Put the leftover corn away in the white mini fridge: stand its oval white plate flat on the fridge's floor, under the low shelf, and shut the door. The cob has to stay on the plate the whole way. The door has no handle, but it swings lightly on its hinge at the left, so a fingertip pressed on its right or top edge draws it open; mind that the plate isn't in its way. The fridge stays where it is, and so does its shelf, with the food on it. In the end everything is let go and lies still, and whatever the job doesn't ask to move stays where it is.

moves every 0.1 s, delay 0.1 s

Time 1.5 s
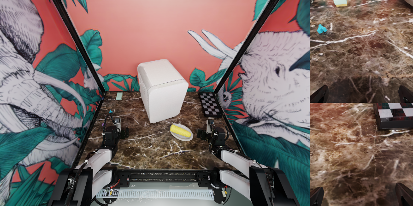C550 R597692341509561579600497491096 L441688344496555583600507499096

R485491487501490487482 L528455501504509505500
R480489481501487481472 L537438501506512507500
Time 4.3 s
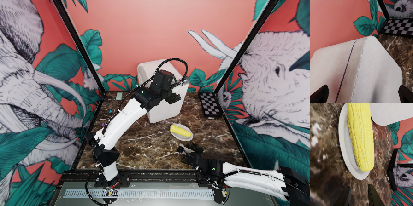C550 R565686315497547588533417545022 L531604364552542574547559434096

L500498502
L500502501
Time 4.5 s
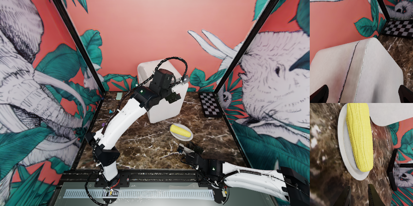C550 R565686315497547588533417545022 L530602364553541575547559434096

L500502501
hold
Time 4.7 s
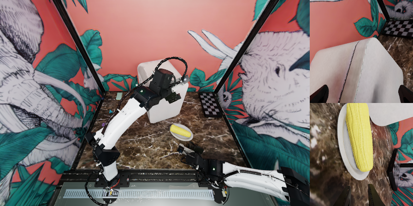C550 R565686315497547588534417545022 L531603364553541574547559434096

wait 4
R499507502500497493500 L496505501503505511500
R497513504501494486500 L491511502505510522500
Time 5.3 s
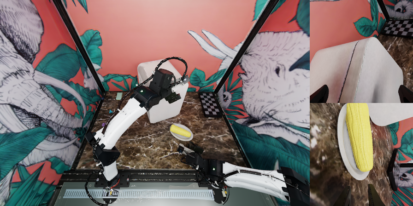C550 R565686315497547588533417545022 L530603364552542574545560434096

R496519505501492481500 L487516503507514530500
R497522506501491478500 L486520502507516535500
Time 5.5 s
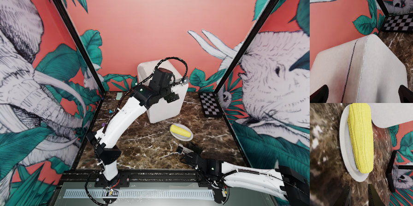C550 R564687316497547588527415546022 L529604365551544573538565434096

R498522506502490478500 L486524500507518538500
R497519507503490480500 L486525499507519539500
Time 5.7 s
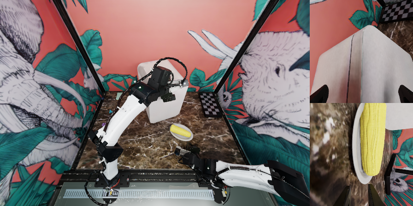C550 R563692316499548588513413548022 L526606367549549572522573435096

R498512506503493486500 L489521497504514529500
R500505504502496492500 L492515496502509519500
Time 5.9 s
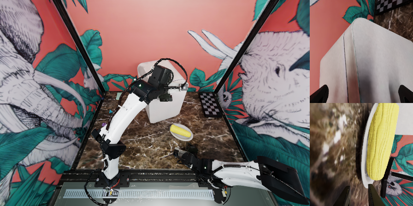C550 R562695317500548588501412548022 L525608367546555570503578437096

R501499504502498498500 L496509495500505510500
R504501502 L498505496500502505500
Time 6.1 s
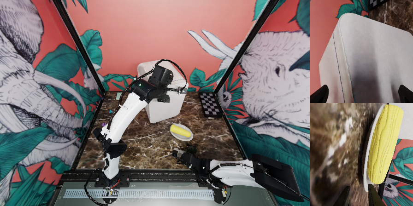C550 R561695318499547588498412547022 L523610367544558568493578438096

R505502501 L499502498
R505503500 L499502498
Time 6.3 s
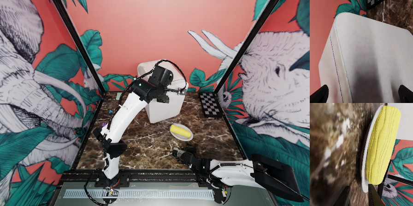C550 R561694318499546589498411546022 L523611366544559568491578438096

R505503500 L499502499
R503502500
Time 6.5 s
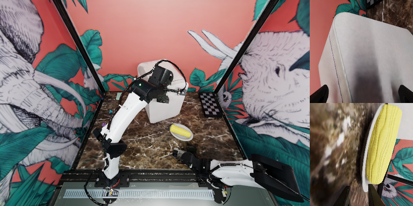C550 R562695318499546589497411546022 L523611366544559568490578438096

hold
hold
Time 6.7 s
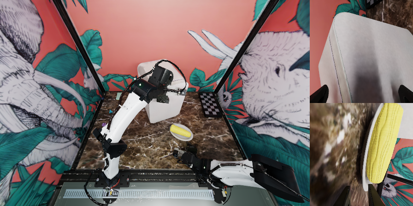C550 R563695318500546589496411546022 L523611366544559568490578438096

hold
hold
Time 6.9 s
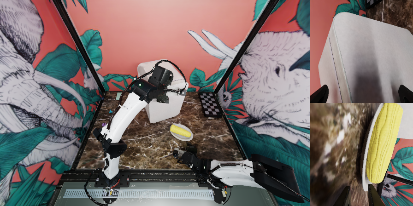C550 R563695318500546589496411546022 L523611366544560567490578438096

R500502504 L500502499
R500502509 L500502499
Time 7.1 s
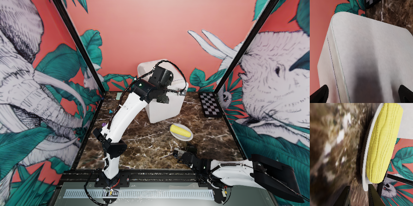C550 R563695318500546589497411546022 L523612366543560567489577437096

R499502513 L500502499
R496503514 L500496499502500497500
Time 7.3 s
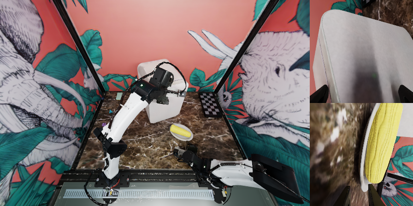C550 R564695320501546589498411546022 L523615366542562566488576436096

R494503514 L499495498502500497500
R493503514500497500500 L499497498
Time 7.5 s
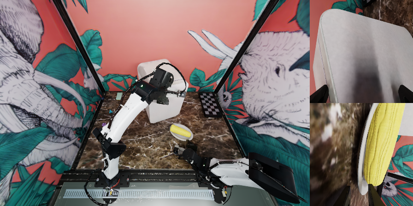C550 R564695322502546589497411546022 L523615367542561567489577437096

R492502510500497501500 L499499497
R492501505500497501500 L499501497
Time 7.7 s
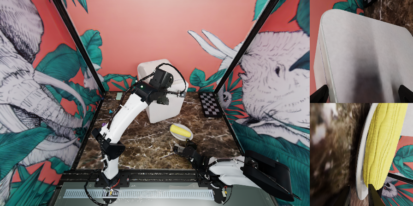C550 R565696324503546589497412546022 L523615367543560567489577438096

R492501502500497501478 L499503497
R494503501500497501478 L499505497
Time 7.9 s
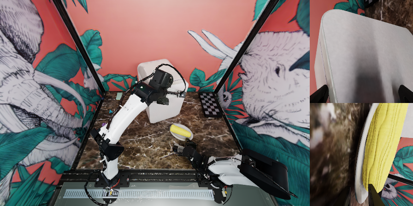C550 R564696325501546589497411546007 L523615367543559568490578439096

R495505501499498500493 L499506497
R496506500499498500495 L499508496
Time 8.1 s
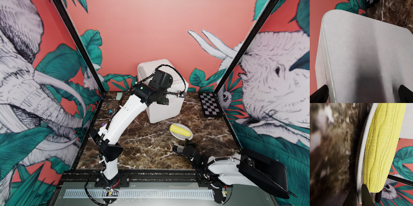C550 R563696326501545589497411545006 L523615367544558569491579439096

R497505499498498500495 L499510496
R497505498498498499495 L499512496
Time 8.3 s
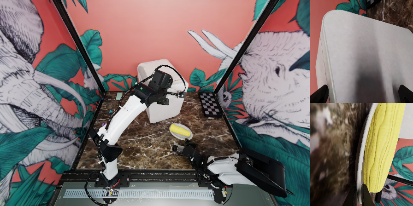C550 R563696326501545589498411545006 L523615367544557569491579440096

R498502498498498499495 L498513496497500502500
R498499498498498499495 L498515496497500502500
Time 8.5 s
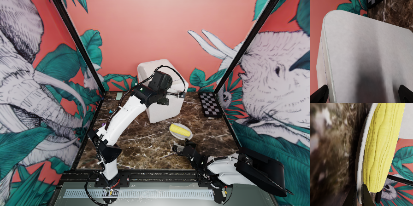C550 R563696326501544590498410544006 L523615367544556570492580440096

R498491498498498499495 L498515496496500503500
R498484498498498499495 L497515496496500503500
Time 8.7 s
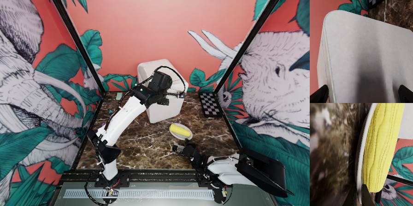C550 R563695326500544590498410544005 L523616367545555570493580441096

R498479499497498498495 L497515496495500503500
R498480499496499497500 L497515496495500504500
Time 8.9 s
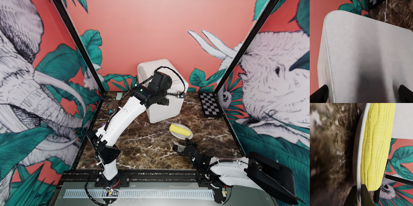C550 R563692325499545589498411545004 L523616367545555570493581441096

R498484500498500497500 L497515496495500504500
R497488502 L497515495495501504500
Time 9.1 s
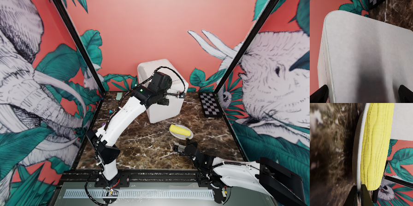C550 R563689325499547588496412547004 L523616367545555570493581441096

R498492502 L497514496495500504500
R496491504 L498514496495501503500
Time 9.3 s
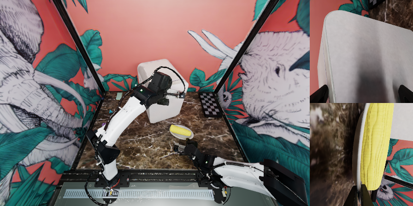C550 R564690325500548588494412548004 L523616367545555570493581441096

R496490504502501502497 L498513496495501503500
R495490504502501502497 L498513496495500503500
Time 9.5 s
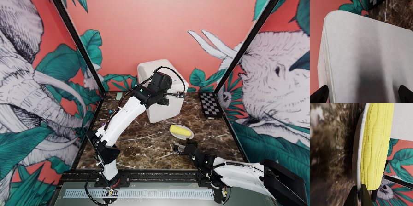C550 R563690325500548588494413548004 L523616367545555570493581441096

R496491504502501502497 L498513496496501503500
R496492504503501503497 L498512496496501503500
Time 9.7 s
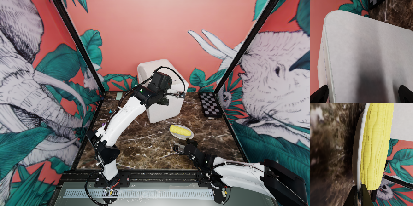C550 R563690325500549587493413549004 L523616367545555570493581442096

R497493503503501503497 L498512496496501503500
R498493503503501503497 L498512496495500503500
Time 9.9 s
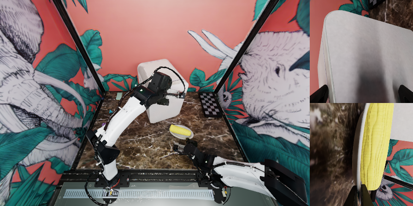C550 R563689325500549587493413549004 L523616367545555570493581442096

R498493503503501503497 L498512496495500503500
R498494503502501503497 L498512496495500503500
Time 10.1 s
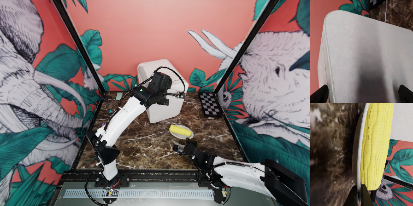C550 R563689325500548588494413548004 L523616367545555570493581442096

R499495503502501502497 L498512496495500503500
R499497502 L498512496495500503500
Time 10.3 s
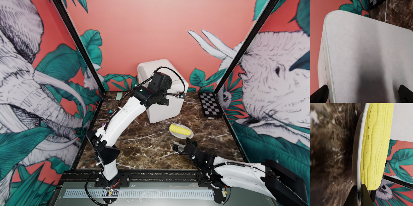C550 R563688325500548588495412548004 L523616367545555570493581442096

L498512497495500503500
L498512497495500503500
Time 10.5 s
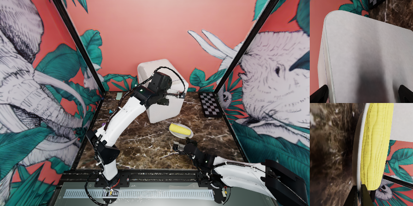C550 R562688326500547588496412547004 L523616367545555570493581442096

L498512496495500503500
L498512496495500503500
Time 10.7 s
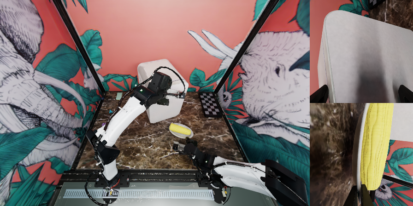C550 R562687326500546589496411546004 L523616367545555570493581442096

L498512497495500503500
R506500503500502500497 L498512497495500503500
R512500506501503500497 L498512496495500503500
R527497516503506501497 L498512496495500503500
R539496523505507501497 L498512496496500503500
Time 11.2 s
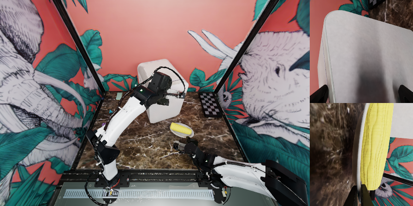C550 R565686327503545589499411545004 L523616367545555570493581442096

R547498526505507501497 L498512497496500503500
R543498526505504500497 L498512497495500503500
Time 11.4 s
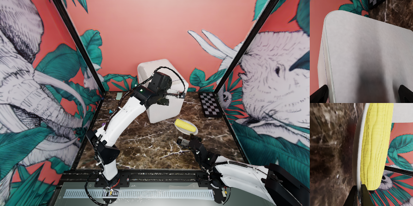C550 R574685332511542590505409542004 L523616367545555570493581442096

R537496527505502501497 L498512497495500503500
R533494529506500501497 L498512497496500503500
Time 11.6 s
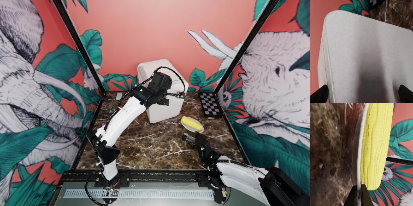C550 R586684337521540589510408538004 L523616367545555570493581442096

R522496523505497501497 L499513492496501503500
R510496517505494501497 L500514489495502503500
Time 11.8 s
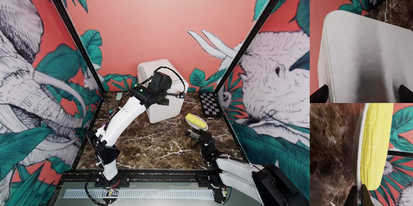C550 R594685341527539588512408537004 L523616367545555570493581442096

R496495511505492502497 L500515477495505503500
R489496506503491502497 L499515467495507504500
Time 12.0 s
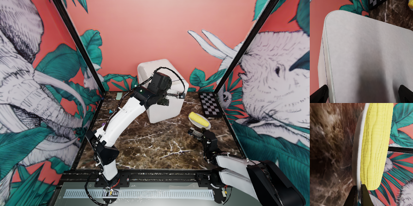C550 R596684342527537589512407535004 L524616367546554570493581442096

R489499503502492501497 L496515454495510504500
R491500501501493500497 L492515447495511504500
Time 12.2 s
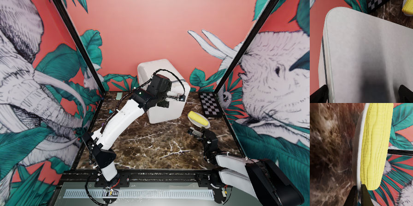C550 R595683343524536590512407534004 L524616362549554569490582443097

R492501501500494500497 L485514447495511504500
R493503500500495500497 L480514450495511505500
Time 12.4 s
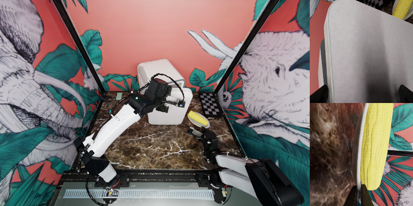C550 R594683344524535591512406533004 L523616353554554565487582444097

R495504499499496500497 L475514454495511505500
R497504498499497500497 L471514456496512505500
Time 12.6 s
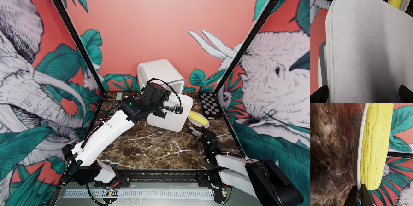C550 R593682344522535591511406533004 L521616345558554561483581444097

R490503498499495500497 L465513460496512505500
R483502498499494500497 L461513463495512504500
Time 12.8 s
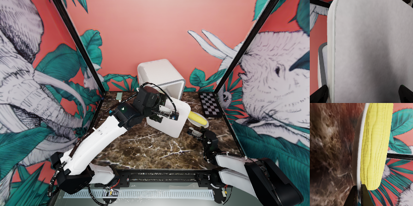C550 R593683344520535592511406533004 L516616338561554558479582446097

R460501499500487500497 L457513469495512504500
R440500499500480500497 L454513473496512504500
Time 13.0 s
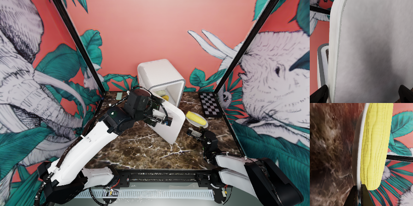C550 R588683344515535592509406534004 L509616331566554552475581447097

R428500500500477500497 L455513480496511505500
R426496502501477501497 L458512485496511505500
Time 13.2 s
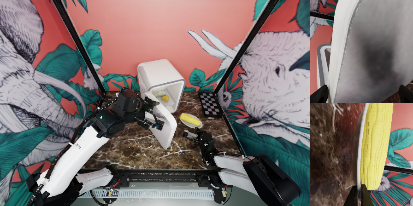C550 R580685343505537593504407537004 L503616329568554549473581448097

R425491505503477502497 L469512491496508505500
R423488506504477503497 L478512494497506504500
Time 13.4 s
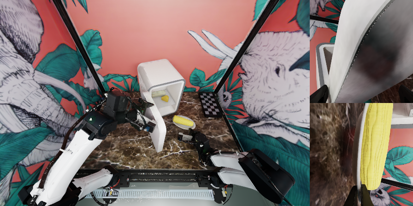C550 R568686343492539592498408539004 L497615327570555546470581449097

R439488505503482503497 L488511496497504504500
R454489504503486502497 L492511497496502504500
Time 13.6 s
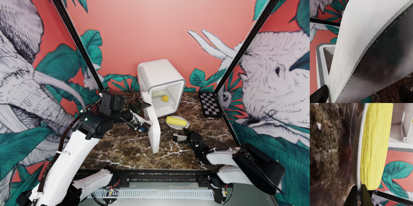C550 R553686343478538590493408538004 L494616326572554543468581451097

R475490503502493502497 L495511497496500504500
R487494503502497501497 L495511498496499503500
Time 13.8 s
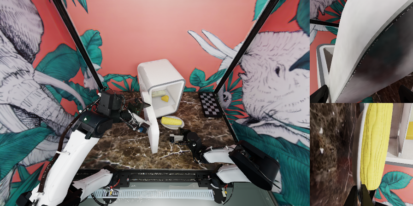C550 R550685344474537589493407536004 L493616326572554543467581452097

R492496502 L495511498495499503500
R493496502 L495511498495499503500
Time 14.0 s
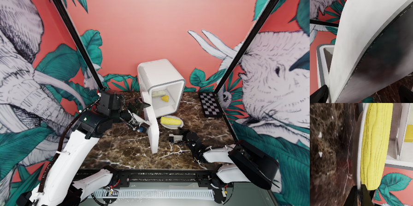C550 R549685344473537589492407536004 L493616326572554543467581452097

R493496502 L495511498495499503500
R494495502 L495511498495499503500
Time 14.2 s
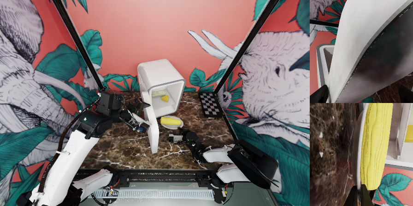C550 R549685344473537589492407536004 L493616326572554543467581452097

R495495502 L495511498495499503500
R497496502 L495511498495499503500
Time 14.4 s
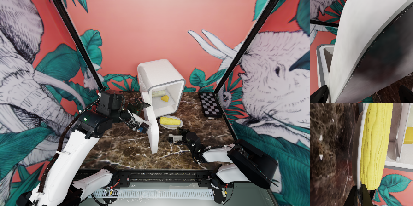C550 R548684344472536589492407535004 L493616326572554543467581452097

R498498501 L496511498495499503500
L496511498495499503500
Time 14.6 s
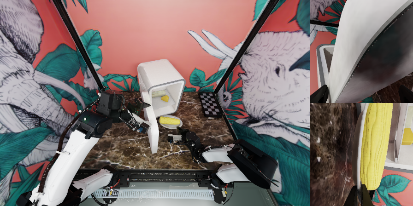C550 R547684344471535589492407535004 L493616326572554543467581452097

L496511498495498503500
L496511498495498503500
